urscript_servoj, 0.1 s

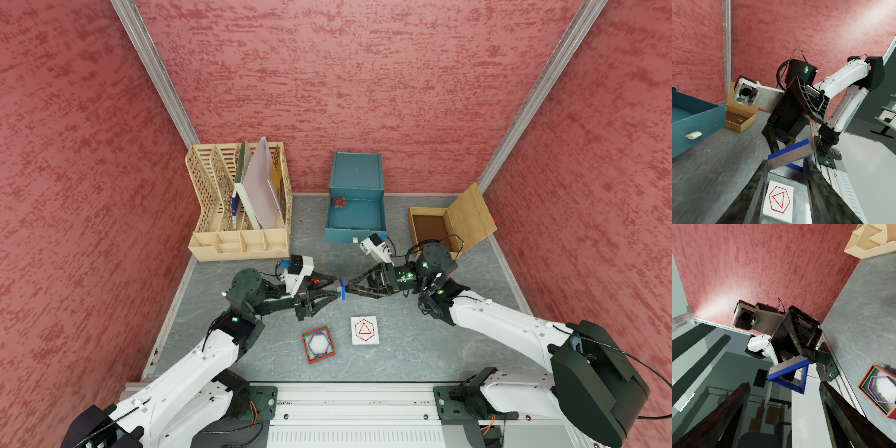R joints 35 80 40 43 -66 75, 198 17 268, -19 98 1, 31 6 -95, 70. L joints -26 56 24 33 54 -14, 200 60 257, 18 -98 1, -96 -18 23, 40. Camera -47 59 799, 63 -1 -78, 0 -100 1
servoj([0.6027, 1.4022, 0.7029, 0.7534, -1.1561, 1.3025]) # right
rq_move(64) # right
servoj([-0.4508, 0.9735, 0.4163, 0.5746, 0.9363, -0.2359]) # left
rq_move(146) # left

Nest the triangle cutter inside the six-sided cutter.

servoj([0.6379, 1.4273, 0.7176, 0.7478, -1.1214, 1.3199]) # right
rq_move(62) # right
servoj([-0.4508, 0.9735, 0.4163, 0.5746, 0.9363, -0.2351]) # left
rq_move(255) # left
